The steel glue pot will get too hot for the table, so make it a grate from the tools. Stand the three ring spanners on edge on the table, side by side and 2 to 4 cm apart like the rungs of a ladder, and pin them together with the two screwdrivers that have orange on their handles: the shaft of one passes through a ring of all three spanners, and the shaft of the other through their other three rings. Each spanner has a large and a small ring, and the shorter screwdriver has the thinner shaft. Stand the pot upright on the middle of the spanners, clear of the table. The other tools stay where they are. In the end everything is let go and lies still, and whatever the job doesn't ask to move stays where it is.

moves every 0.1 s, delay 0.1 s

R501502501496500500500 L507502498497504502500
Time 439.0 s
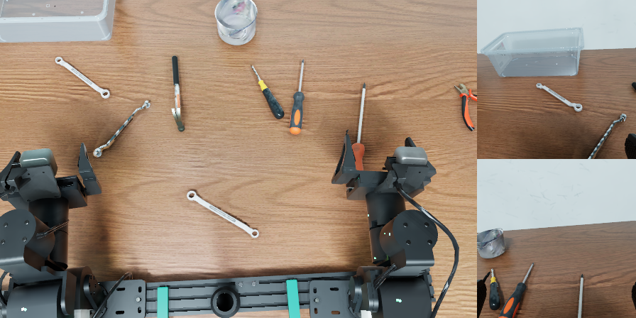C570 R556662322499505600600509500100 L420664316482517597598509517101

R501503502492500501500 L513503497495508504500
R502504504488501501500 L522501495492513508495
R502495504489501501500 L528494493493518511495
R503490504489501502494 L531489493493520512493
R503491505488501502494 L532489493493521513495
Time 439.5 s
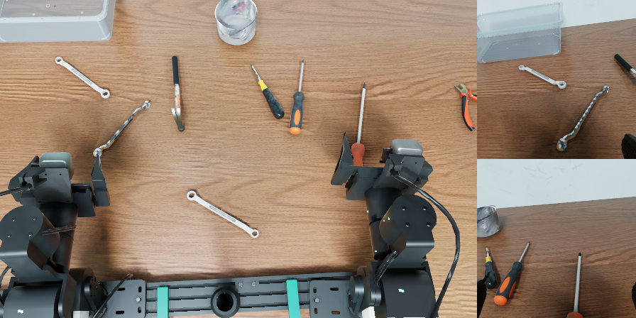C570 R556668323500522598600509498099 L426670314492530595599515503096

R503491506487501502494 L533492493492522513494
R501491506487500503500 L531493492492521513500
R502491506487501503500 L531493493492521512495
R501491507488501503500 L530493493492521512500
R501491508488501503495 L529494493493521512494
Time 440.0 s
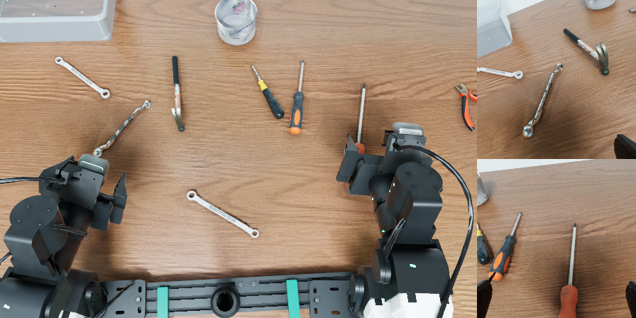C570 R558672323501546589599509494092 L440672311513546588593525472087

R502491508487501503495 L529494493493521512500
R503492509487501502495 L530494493494522512494
R502491509488501502500 L529494493494522511500
R502492509488500502500 L529494493495521511495
R502492510488501503500 L530494493495522510500
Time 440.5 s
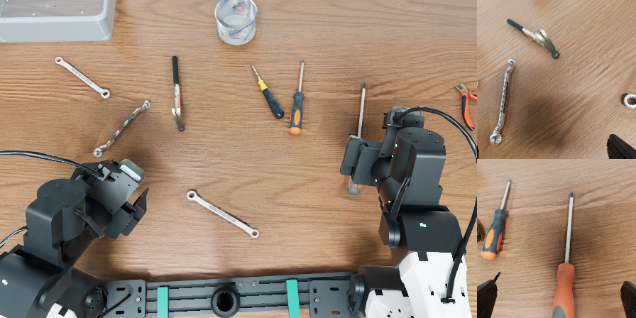C570 R558675324501567574599509490085 L452675307528562573576531444078

R502492511488501503494 L531494493495523510494
R501492510488501503494 L530494494495523510500
R502492510488501502495 L532494493495524509494
R502493511488501502500 L532494493495524508500
R503493512488501502500 L533494492495525508495
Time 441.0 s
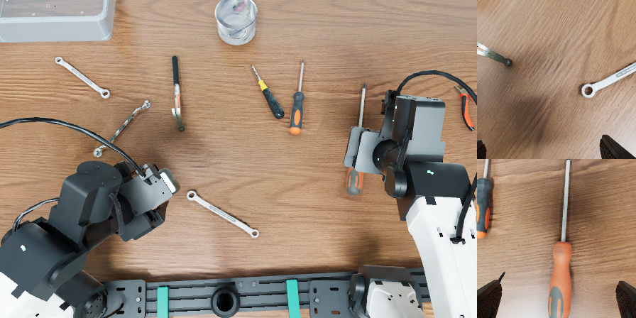C570 R559679325501584554599507487078 L463678303536575555553532421069

R503494511488501503500 L533495492495526507500
R503495511488501503494 L534495492495526506495
R502495512488501502494 L534495491495526506500
R502496512487501502495 L535494491495526506494
R502496512487501502500 L535494491495527505495
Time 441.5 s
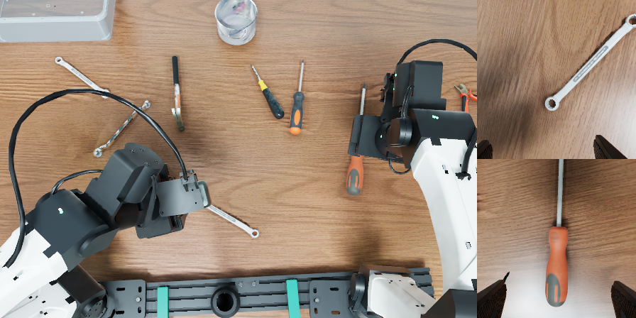C570 R560681325499595532599506484072 L474681300539586533523526406061

R503497513487501502500 L535495492495527505494
R503497512488502502500 L535494491495527504500
R503498512487502502494 L536495491495527503495
R503498511487502502494 L535495491494527503500
R504501513487502502495 L535496491494527503494
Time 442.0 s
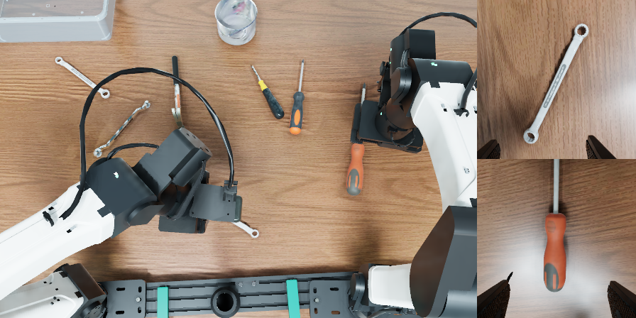C570 R561683327498600508598503482066 L485684296534594510490514402052

R504502512487502502500 L536496491494528503500
R503504511489502501500 L534497491494526502494
R503504510491502501500 L531497492495523501500
R503504509494502501500 L527497494496520499500
R503501509497501500500 L520495495497515498500
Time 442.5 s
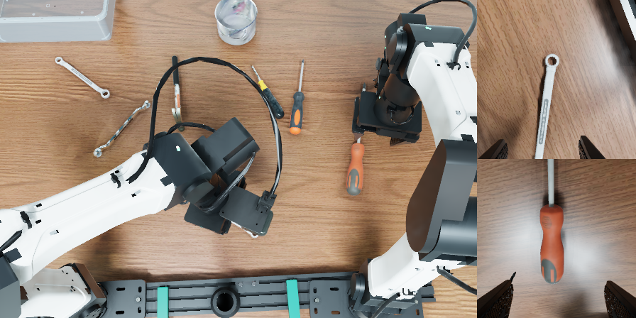C570 R561686328496599488598501481063 L495686293525596492462502408044

R502501508498501500500 L515498497498511497500
R502501507 L513500498499508497500
R502503507499501500500 L512502498499507497500
R502503506499501500500 L512502498499506497500
R502504506498501500500 L512502499499506497500
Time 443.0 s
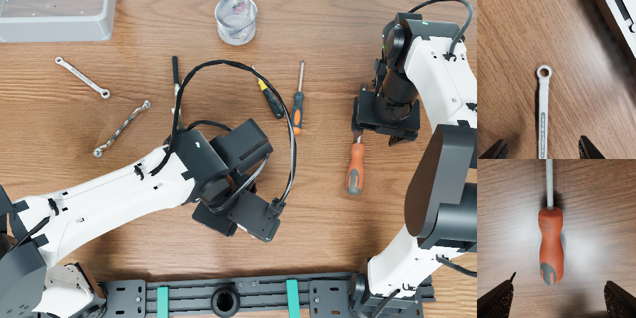C570 R561688328496599484598501481063 L498688291522597487453499411044

R502503507 L512503498498506497500
R502502507 L512502499499506497500
R502500507 L511499499499505496500
R502498507 L510496500499504496500
R502498507 L510496500499503496500
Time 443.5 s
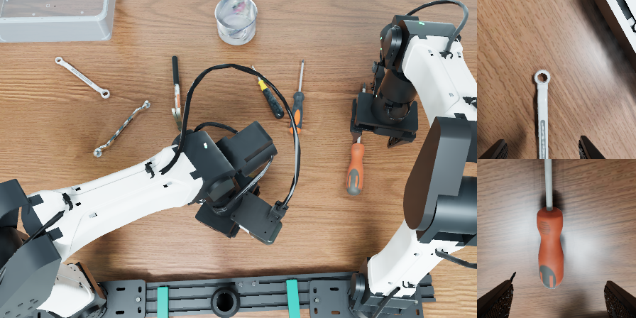C570 R561690328496598481598501481063 L498691291521597486451498413044

R502498508 L510496500500503496500
R502499507 L510495500500503496500
R502499506 L508495500500503497500
R502499504 L506496501500502498500
R501499503 L503498500
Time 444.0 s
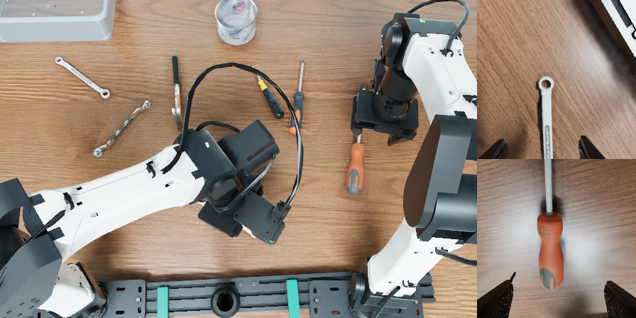C570 R562689329496598482598501480063 L500690291523596485449499414044

hold
hold
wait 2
R498511500 L498511501
R495522501499500501500 L497522501
R493531498 L493533500
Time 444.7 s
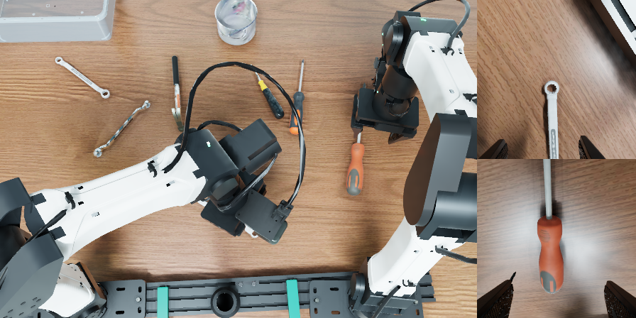C570 R562690331496599483598501480063 L503690292526596486448502415044

R492535492496499501500 L485539494497499504500
R492531490496499501500 L485536493496499504500
R492522491496499501500 L486526494497499504500
R492519491496499501500 L488522495497499504500
R492518492497498501500 L488521496498499503500
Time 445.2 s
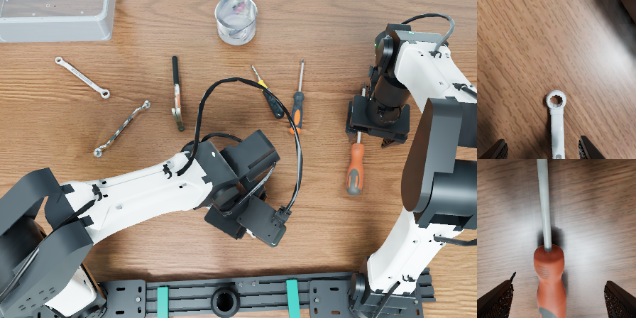C570 R562700332496598483598500478063 L503700292526595486447502415044

R493518491497498501500 L488521496498499503500
R493516490497498501500 L487520495497499504500
R493515490497498501500 L487518495497498504500
R493515490497498501500 L488518495497498503500
R493515490497498501500 L487518495498498503500
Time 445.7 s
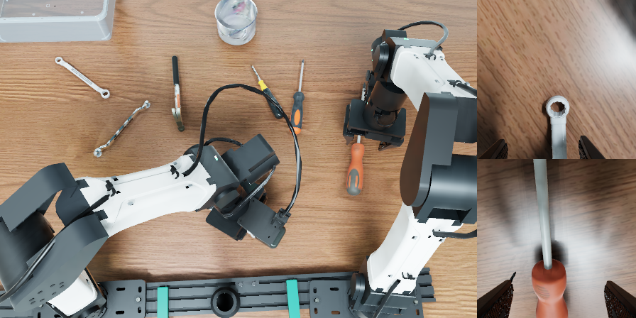C570 R562704332496598483598500478063 L503704292526595486447502415044

R493514490497498501500 L487516495497498503500
R493511490497498501500 L487513495497498504500
R493508491498498501500 L488511496497498504500
R493507491498498501500 L488509496498498503500
R493506491498498501500 L489508496498498503500
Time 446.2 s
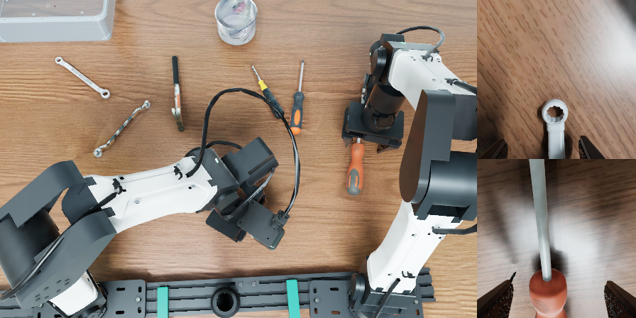C570 R562707332496598483598500478063 L502707292526595486447502415044

R493506491498498501500 L489508496498498503500
R493506491498498501500 L488508496498498503500
R494504493 L490506498499498502500
R496501497 L494504499
R498500499 L498501500
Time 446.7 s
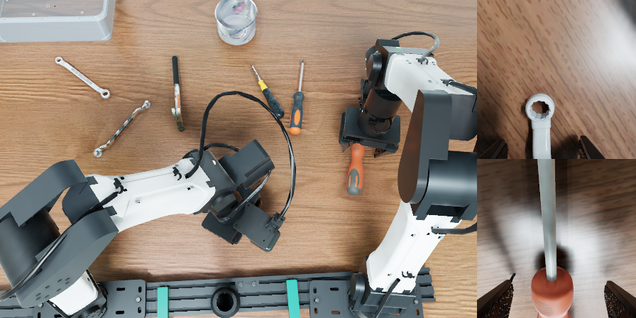C570 R560708330496598481598500480063 L500709291524596484448499415044

hold
hold
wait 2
R500499501500500500460 L500499501500500500460
R500499501500500500460 L500499501500500500460
R500499501500500500460 L500499501500500500482
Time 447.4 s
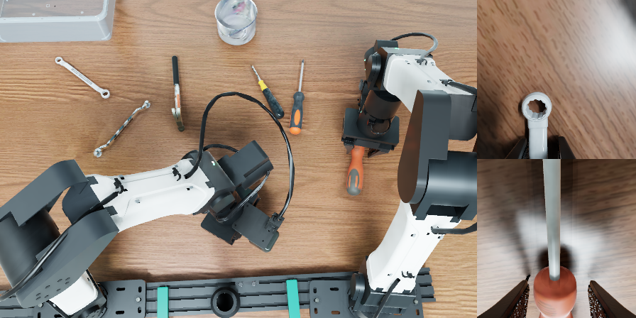C570 R560708330495598480598501480034 L500709291524596484448499415014

R501499501500500500474 L500499501500500500491
R500499501500500500474 L500499501500500500491
R500499501500500500474 L500499501500500500491
L502484502
R501499502 L504469503499498500491
R501499502 L509467507501498497491
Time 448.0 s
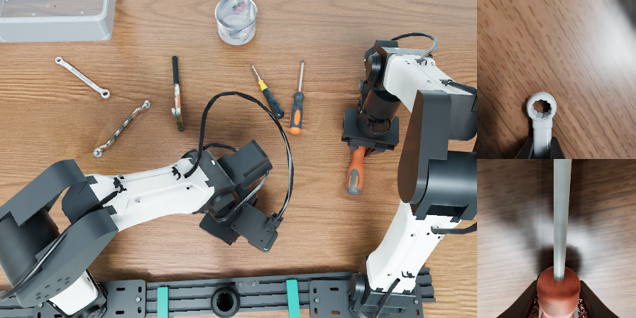C570 R560708330495598480598501480026 L498708290521596482449495414010

R501499502 L511458513501492492491
R501499502 L503454510498487492491
R500499502 L501459507497487493491
R500499502 L503462508496484491491
R501499502 L500467507493481491491
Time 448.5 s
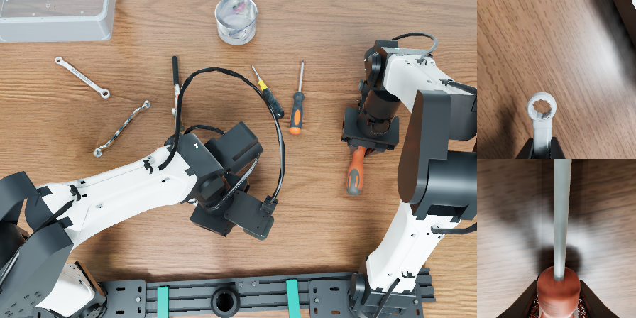C570 R560708330495598480598501480026 L496696292525595482459494409010

R501499502 L496470507491478491491
R500499502 L496472505491478491491
L494477503489477492491
L491482500488477493491
R500486502 L489487499487477493491
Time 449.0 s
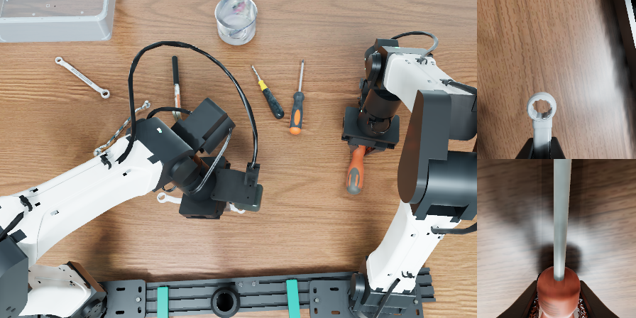C570 R560708330495598481598501480026 L492687296539591484487488402010

R499472504 L489489498487477493491
R491463499501503500490 L491490498488479493491
R484460494503506500490 L493491497488481494491
R480461491503507500490 L495492498490484494491
R474469488503510500490 L495492499491484494491
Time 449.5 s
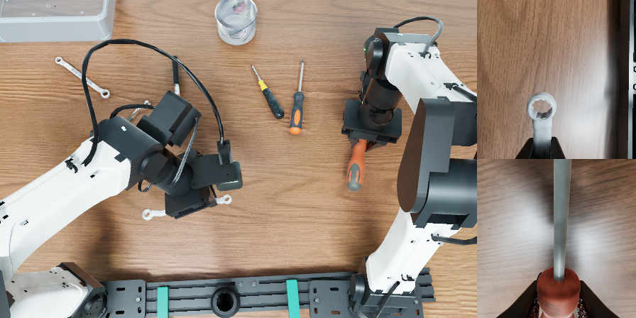C570 R557698329495598479598500478026 L487684297548586485514475404010

R469478484502513500490 L495492500491484494491
R466484478501514501490 L496491501492485494491
R464492471499516501490 L497491501492485494491
R464499467497518501490 L496492501492485493491
R464502469497518501490 L496492501493485493491
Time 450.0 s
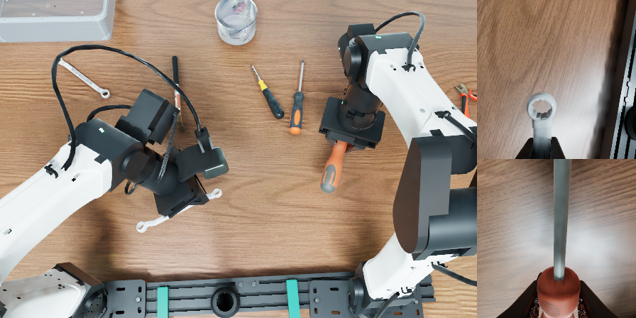C570 R544690324493598484594502467026 L483682299555583488533465412010

R463503470497519501490 L496492501493485494491
R463504472498520500490 L496492501492485494491
R464505472498520500490 L496492502492485494491
R464505471498520500490 L495492502492484493491
R464505471497521501490 L495492502493484493491
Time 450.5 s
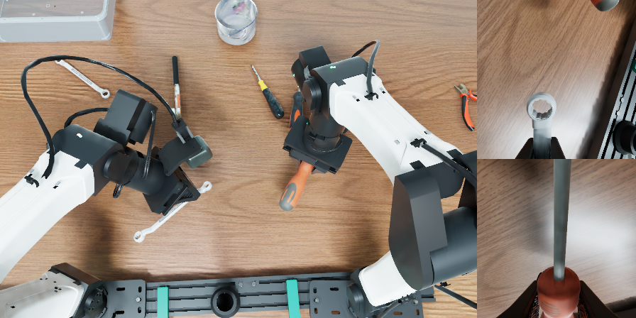C570 R528692315490598485587502451026 L480681300560579493549456425010

R466505471497520501490 L496492502493485493491
R466505471497521500490 L496492502492485494491
R466505470497521500490 L496492502492485494491
R468505471497520500490 L495493502492485494491
R469505472497521500490 L495493502492485494491
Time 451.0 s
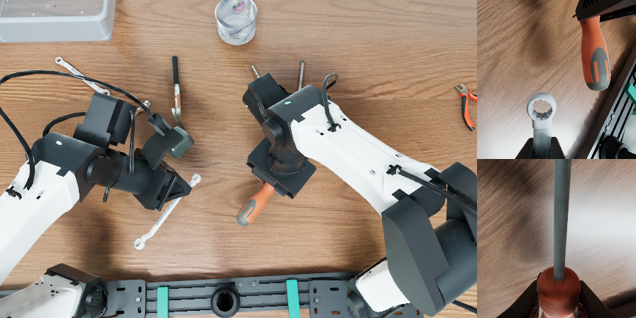C570 R512693306486598488577503436026 L476679302565576500561448441010

R469506472497521500490 L495493502492485493491
R470507472496520499490 L495493502493485493491
R472511473496520499490 L494492503492483493491
R475514475496519499490 L494492503492483493491
R483516478496517497490 L496493503493486494491
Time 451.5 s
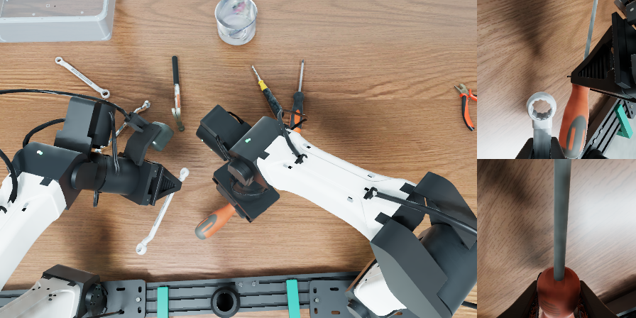C570 R496694298480598492564507423026 L472677304568573509570440460010

R494524483495513496490 L496493502493486494491
R501527489496510496490 L496494502493486494491
R506528491496507495490 L496494502493487494491
R508524491497504495490 L498495502494490495491
R508521492497502496490 L497495502494489495491
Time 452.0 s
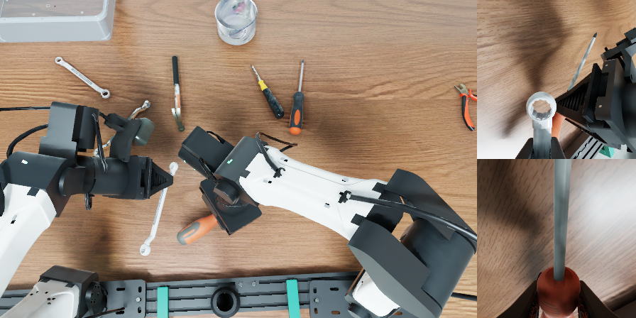C570 R490700294479598493554505416026 L469675306568571516573435479010

R509519493498502496490 L496494502494488495491
R509518493498501496490 L495494502494487495491
R509516493498501496490 L497495501495490495491
R509516493498501496490 L498497501496492496491
R509517493498500497490 L498497501496492496491
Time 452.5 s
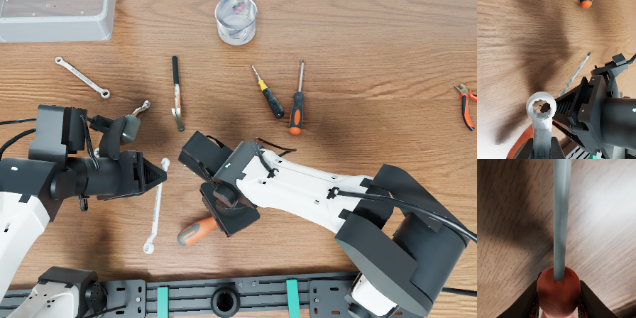C570 R489704294479598492552504415026 L466674307568570522572431495010

R509517492498500496490 L498497501496493496491
R510514492498500496490 L499497501498495497491
R509511493498500496490 L501498500499498498491
R509510493499500497490 L502498499
R509510494499500497490 L502499500
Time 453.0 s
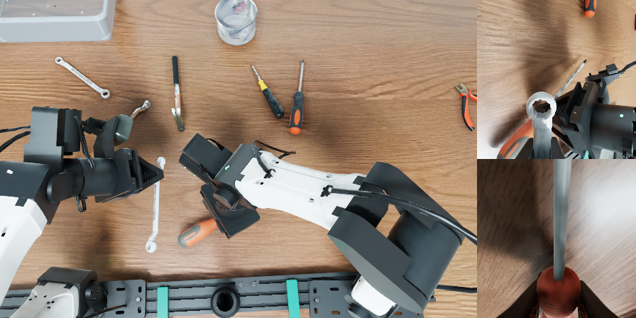C570 R490706294480598492552504415026 L465673307568569524571430503010

R509509493498500497490 L502499500
R507507495499501497490 L502499500
R504504497 L502499499
R503503498 L502498499
R502501500 L501499499
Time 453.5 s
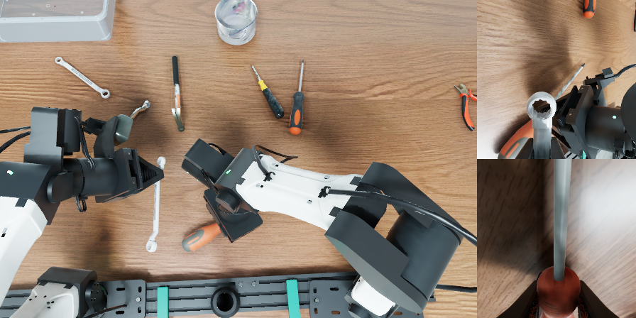C570 R491708292482598491552502415026 L465673307568569525571429503010

hold
hold
hold
R500500501500500500540
R500500501500500500540
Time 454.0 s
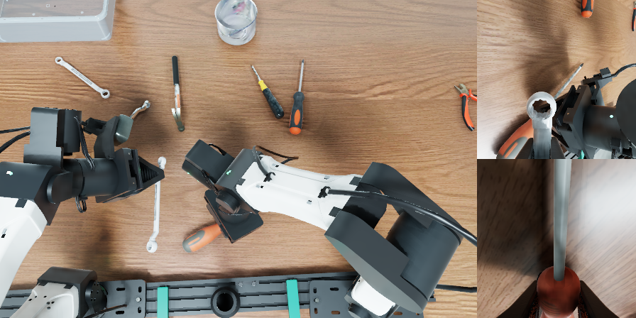C570 R492708292482598490552501415031 L466673307569569525570429503010

R500500501500500500531
hold
hold
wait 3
R498484503
R496468506500499500500
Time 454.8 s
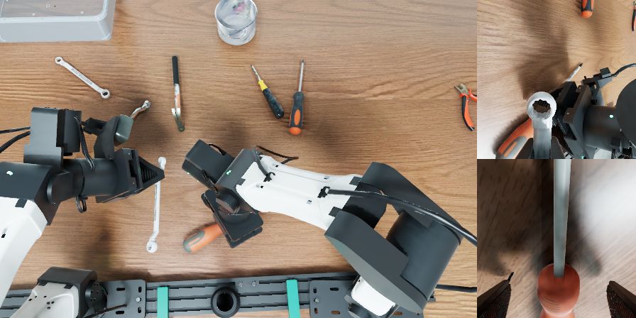C570 R492708292482598490552501415066 L466673307569569525570429503010

R500450519503495501500
R505439531506491504500
R512448540508487505500
R516464543508483505500
R520477542508481502500
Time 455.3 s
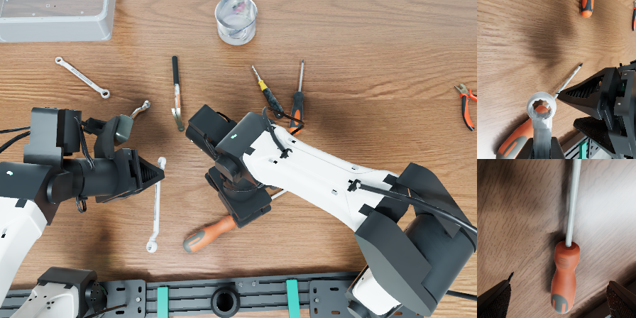C570 R496693299486598488556498417066 L466673307569569525570429503010

R514484530506484501500
R514489531506483500500
R517492533505483499500
R521492541505482499500
R516492531505484499500
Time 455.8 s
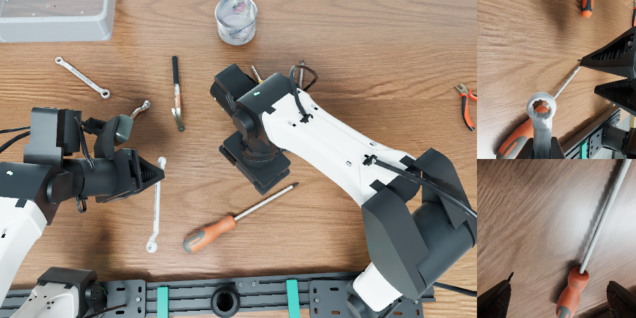C570 R504689312487599491568502427066 L466673307569569525570429503010

R516492532505483499500
R518491534505483498500
R522492542506482498500
R517493531505485498500
R517493531504484498496
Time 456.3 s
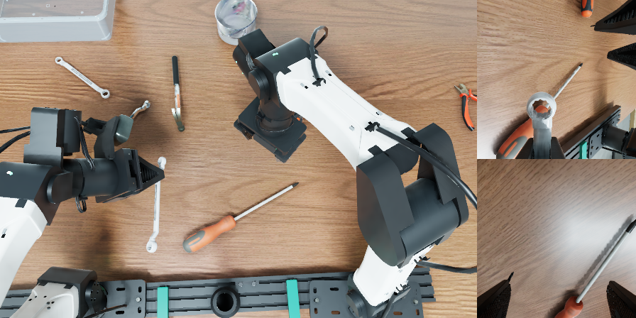C570 R511688325490599493579504439066 L466673307569569525570429503010

R519492534504483498500
R523492542505483498500
R519493530505486498500
R518492530505485498500
R519491533504483498500
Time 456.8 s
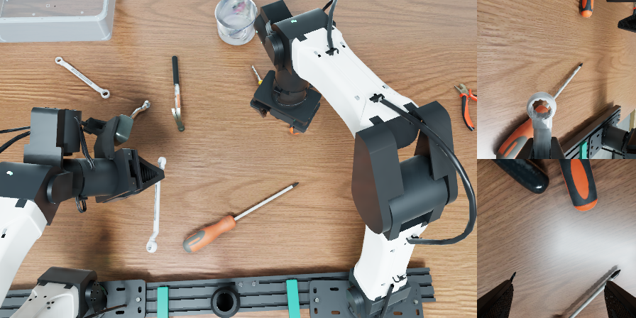C570 R518687338493600495588504452063 L466673307569569525570429503010

R523491541505482498500
R519494531504486498500
R519494529504485498500
R517493528503486498500
R518493531503486498500
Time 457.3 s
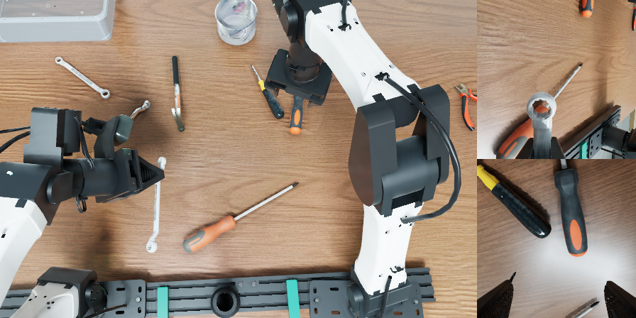C570 R525686350495600498594504467063 L466673307569569525570429503010

R517494526503488498500
R514494522503489498500
R510494514502492498500
R508498511502494499500
R506502508502495499500
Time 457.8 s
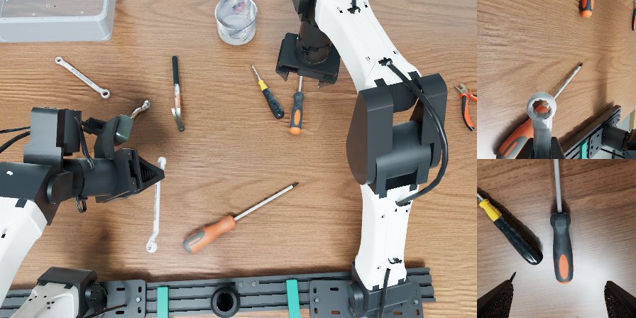C570 R530685359497600500597503478063 L466673307569569525570429503010

R506504509502496499500
R506505508501496499500
R507507508501497499500
R507507508501497499500
R507505508501497499500
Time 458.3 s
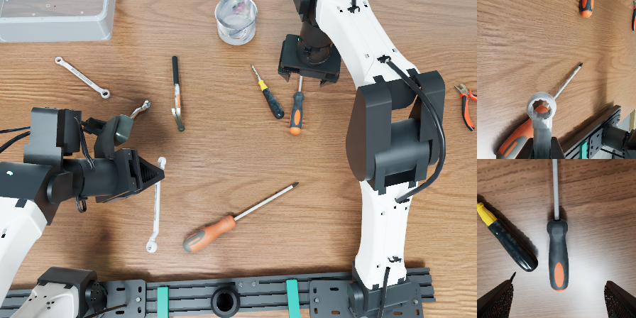C570 R531688360498600500598502482063 L466673307569569525570429503010

R505504506
R504502505
R503499505
R503498505
R503498505
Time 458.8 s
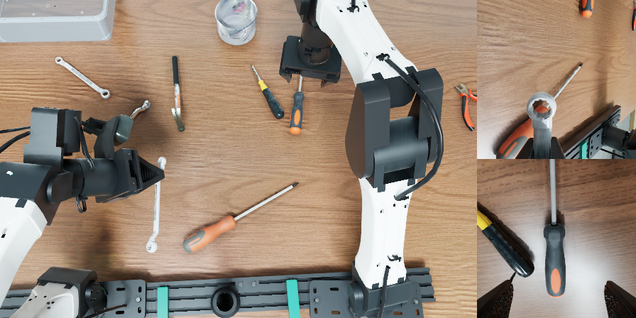C570 R532689361498600499599501483063 L466673307569569525570429503010

R503498505
R503498505
R502498504
R501498503
R500498502
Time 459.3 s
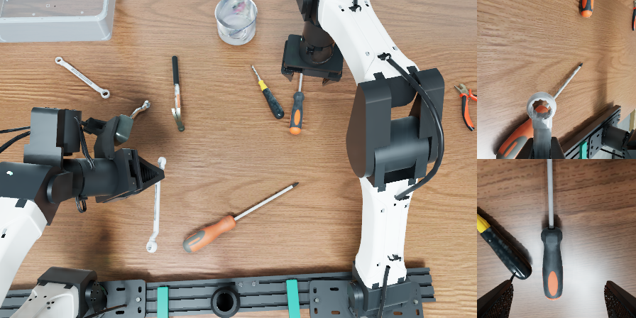C570 R532689361499600500599501484063 L466673307569569525570429503010

hold
hold
hold
hold
R498512501
R497524502
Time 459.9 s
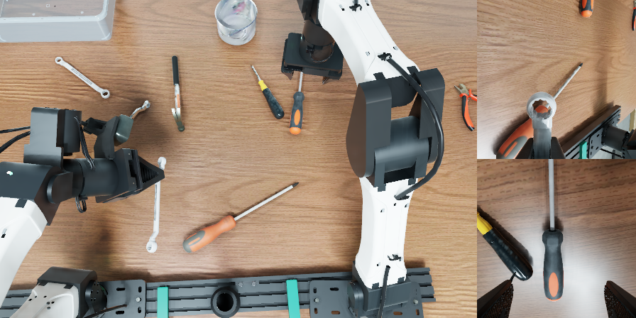C570 R532689362498600501599502484063 L466673307569569525570429503010

R496534500
R497539492495500499500
R497536490495499499500
R498526490496500499500
R499521490496500499500
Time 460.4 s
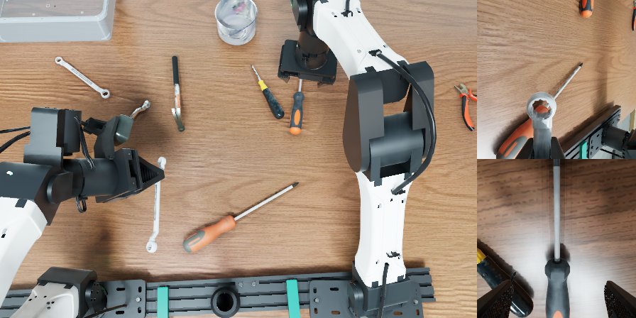C570 R532699366498600503599503484063 L466673307569569525570429503010

R499519491497500500500
R499520490497500500500
R499520489496500499500
R498515489496500499500
R499515489496500499500
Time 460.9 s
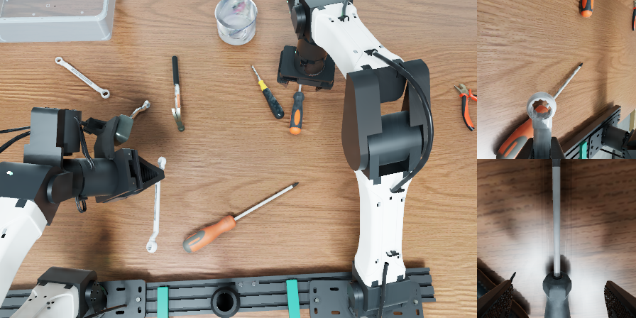C570 R531704366498600504599503484063 L466673307569569525570429503010

R499515490496500499500
R499517489496500500500
R499516489496500500500
R499513489496500500500
R498510489497500500500
